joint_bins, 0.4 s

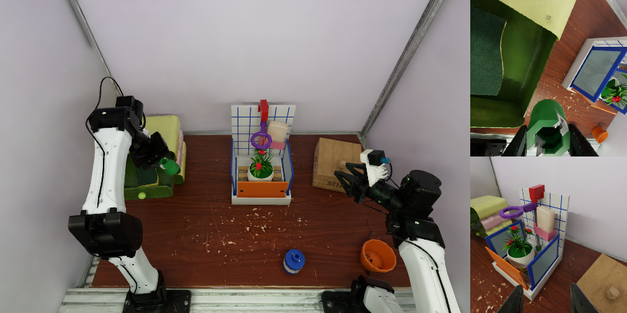R joints -15 48 43 -9 -49 -12, 300 -253 307, 80 57 -21, 58 -82 -1, 44. L joints 6 100 118 -92 16 -28, 348 290 292, 26 -26 -93, 47 -81 35, 40. Camera -117 54 883, 63 2 -78, 1 -100 -1

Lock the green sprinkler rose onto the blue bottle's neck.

134 110 115 138 114 150 126 111 127 127 127 148 104 79
